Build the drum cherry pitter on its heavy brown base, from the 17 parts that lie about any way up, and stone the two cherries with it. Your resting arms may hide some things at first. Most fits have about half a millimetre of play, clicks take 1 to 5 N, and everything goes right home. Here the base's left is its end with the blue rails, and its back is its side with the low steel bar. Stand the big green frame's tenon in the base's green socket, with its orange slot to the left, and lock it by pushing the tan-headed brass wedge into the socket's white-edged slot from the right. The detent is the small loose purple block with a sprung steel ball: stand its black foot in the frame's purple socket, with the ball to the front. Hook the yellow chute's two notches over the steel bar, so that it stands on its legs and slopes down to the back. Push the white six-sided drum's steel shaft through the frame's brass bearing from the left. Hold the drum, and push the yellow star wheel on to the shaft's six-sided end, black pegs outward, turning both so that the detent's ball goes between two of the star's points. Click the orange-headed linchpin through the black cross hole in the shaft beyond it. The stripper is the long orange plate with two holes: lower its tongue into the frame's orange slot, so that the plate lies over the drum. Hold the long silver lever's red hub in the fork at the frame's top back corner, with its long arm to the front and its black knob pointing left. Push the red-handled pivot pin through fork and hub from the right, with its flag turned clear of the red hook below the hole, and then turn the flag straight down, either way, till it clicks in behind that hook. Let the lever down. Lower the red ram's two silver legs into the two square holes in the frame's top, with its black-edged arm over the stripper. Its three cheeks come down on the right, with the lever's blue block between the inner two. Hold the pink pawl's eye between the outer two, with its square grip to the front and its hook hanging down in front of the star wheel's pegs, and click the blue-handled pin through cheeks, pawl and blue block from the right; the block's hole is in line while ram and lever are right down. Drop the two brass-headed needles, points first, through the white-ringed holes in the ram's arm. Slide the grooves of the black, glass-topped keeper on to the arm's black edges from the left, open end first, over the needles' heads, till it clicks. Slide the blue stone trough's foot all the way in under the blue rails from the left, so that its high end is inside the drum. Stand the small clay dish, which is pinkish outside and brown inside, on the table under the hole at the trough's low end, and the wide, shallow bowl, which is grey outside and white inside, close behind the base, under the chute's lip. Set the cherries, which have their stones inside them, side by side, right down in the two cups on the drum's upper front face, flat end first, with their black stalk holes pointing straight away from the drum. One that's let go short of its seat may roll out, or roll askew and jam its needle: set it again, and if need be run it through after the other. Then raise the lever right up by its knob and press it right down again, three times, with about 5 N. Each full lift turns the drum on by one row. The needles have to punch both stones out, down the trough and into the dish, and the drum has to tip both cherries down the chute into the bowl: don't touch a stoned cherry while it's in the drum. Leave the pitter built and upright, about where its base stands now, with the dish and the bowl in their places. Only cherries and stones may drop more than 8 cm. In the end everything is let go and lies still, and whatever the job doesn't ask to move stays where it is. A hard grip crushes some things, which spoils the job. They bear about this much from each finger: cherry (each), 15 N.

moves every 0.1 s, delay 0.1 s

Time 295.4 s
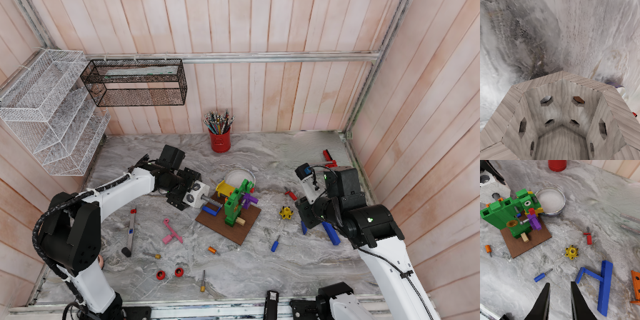C551 R544657339467575558586498551019 L459700372538587532541453579087

L507485507505500497490
L507485507505500497490
L507485507505500497490
L507485507505500497490
L506485506504500497490
L505486506504500497490
L504487505504500497490
L503487505504500497490
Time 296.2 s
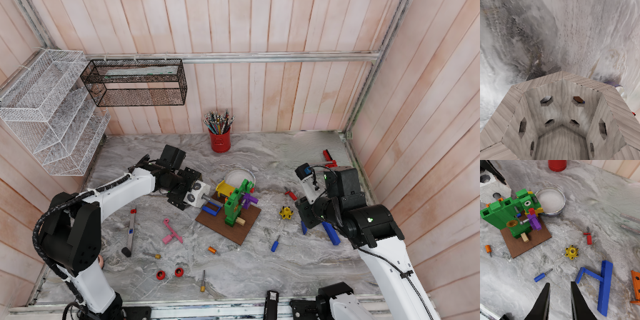C551 R544657339467575558586498551019 L459700372539586532540453578087

L503487504503500498490
L503488503503501498490
L503488503503501498490
L503488503503501498490
L503488503503501498490
L503488503503501498490
L503488503503501498490
L503488503503501498490
L502489503
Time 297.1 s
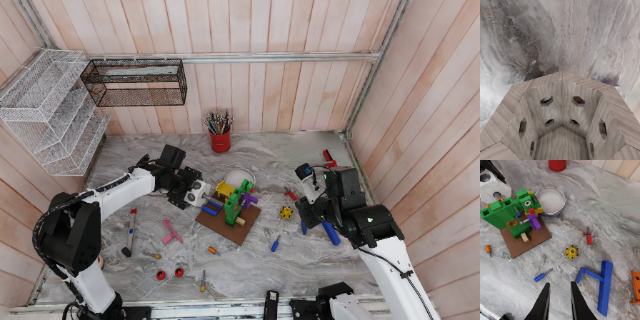C551 R544657339467575558586498551019 L460699373539586534540451578087

L502492502
L502496501
hold
hold
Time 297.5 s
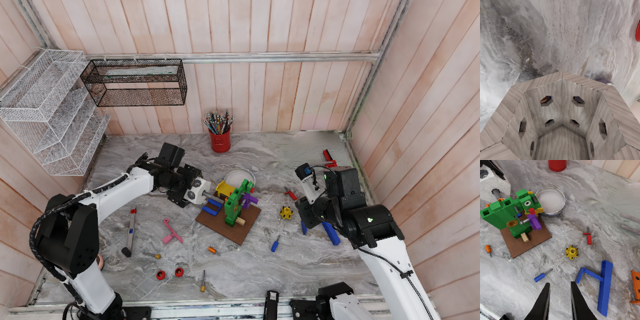C551 R544657339467575558586498551019 L460697374540584535539449577087

hold
L504500498
L507500497
L509500495
L507500496
L505500497499499499490
L504500498
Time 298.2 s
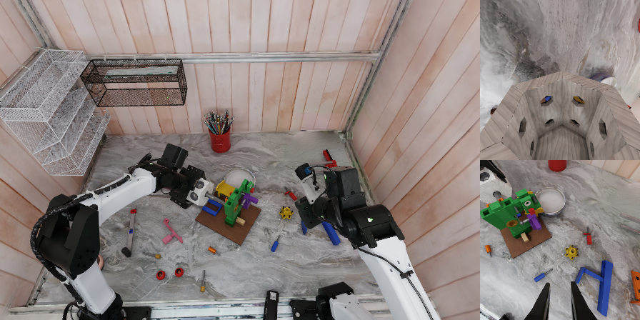C551 R544657339467575558586498551019 L463696372541584534541449576087

L505499497
L505499498
L503499499
hold
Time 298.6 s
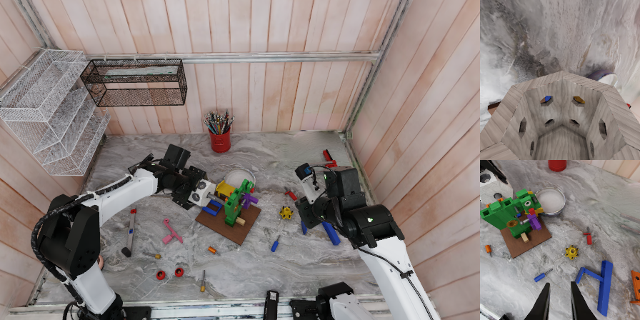C551 R544657339467575558586498551019 L465696371542584534540450576087

hold
hold
hold
hold
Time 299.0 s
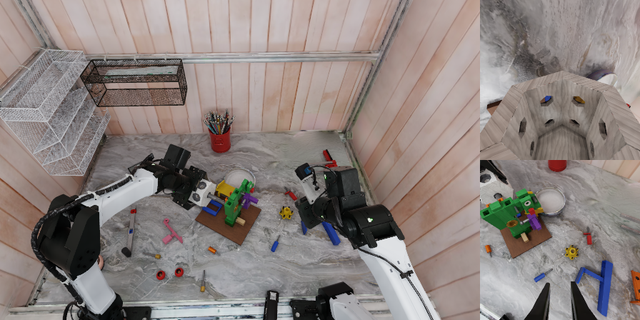C551 R544657339467575558586498551019 L465696371542584534540450577087

hold
hold
hold
hold
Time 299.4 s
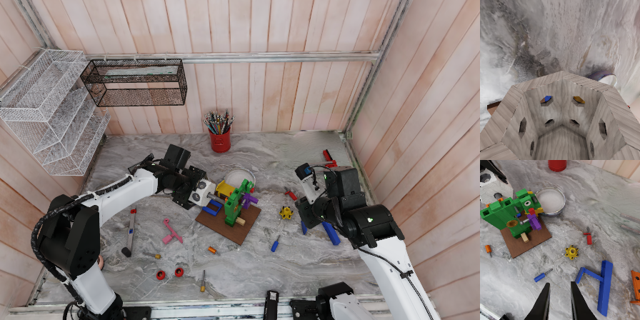C551 R544657339467575558586498551019 L465696371541584534539450577087

hold
hold
L501500500
L502500499
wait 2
L502500499500501499490
L504500497499502498490
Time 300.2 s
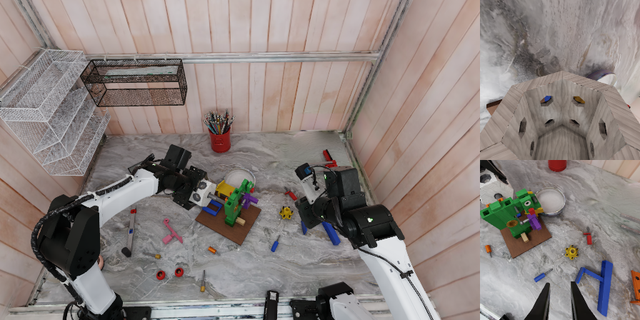C551 R544657339467575558586498551019 L465696371542584534540449577087

L506500496
L508500494498503498490
L509500493498503497490
L510500492497504496490
L509500492497504496490
L507500493498503497490
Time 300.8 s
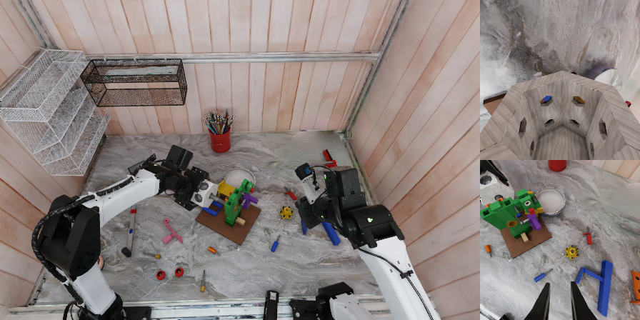C551 R544657339467575558586498551019 L467696370543584533540449576087

L507500494498503497490
L507500494497503497490
L506500493497503497490
L506500494497503497490
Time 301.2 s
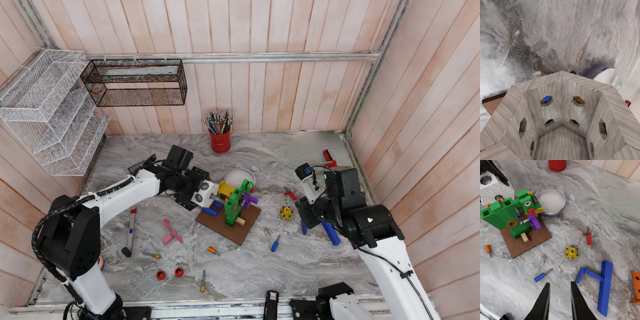C551 R544657339467575558586498551019 L467696370544584533540449576087

L506500494497503497490
L506500494497503497490
L506500494497503497490
L506500494497503497490
L506500494497503497490
L500500500500500500490
L500500500
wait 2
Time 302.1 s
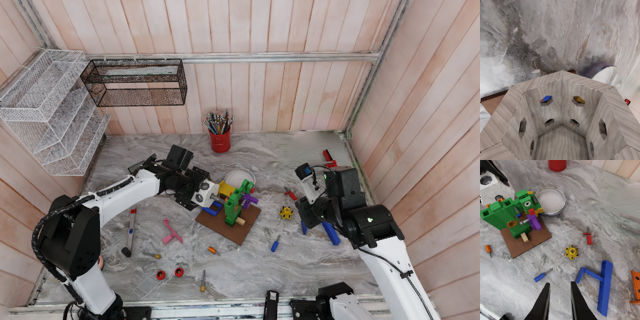C551 R544657339467575558586498551019 L468696370544583533540449576087

L502500498
L504501497
L504501496
L504501496
L503501496
L502501497
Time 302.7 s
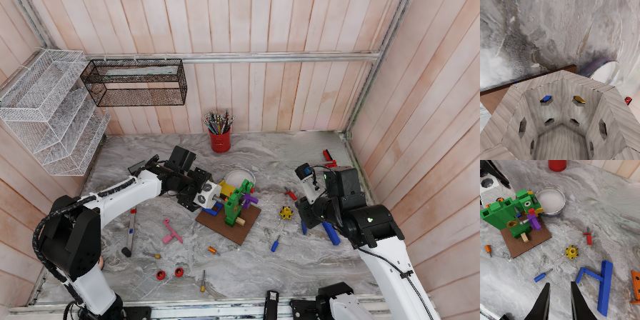C551 R544657339467575558586498551019 L470696368545583532541449576087

L503501497
L503501497
L502501498
L502501498
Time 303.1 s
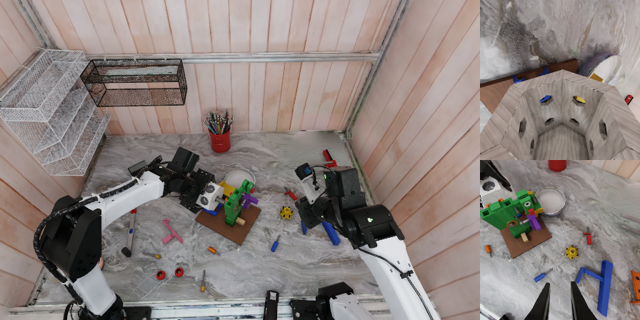C551 R544657339467575558586498551019 L473695367546583531541449576087

L502501498
L501501499
L501501498
L501501498501498502490
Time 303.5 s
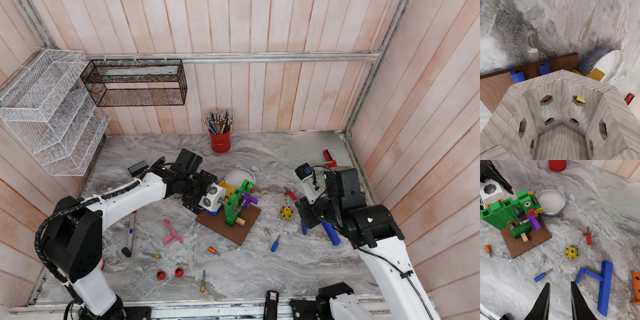C551 R544657339467575558586498551019 L475695366546583531541450576087

L501501499502498502490
L502501499502498502490
L503501498502498502490
L503501498
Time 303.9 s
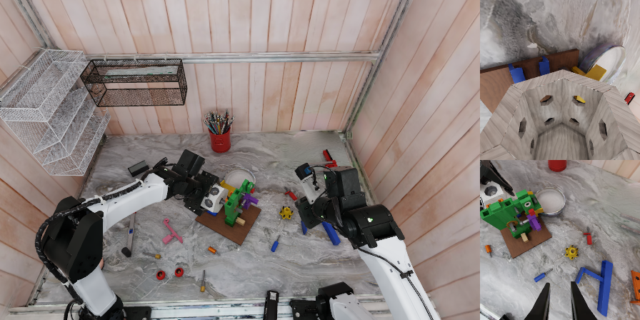C551 R544657339467575558586498551019 L476695365545584531541450576087

L504501497
L505501496
L505501496
L505501496
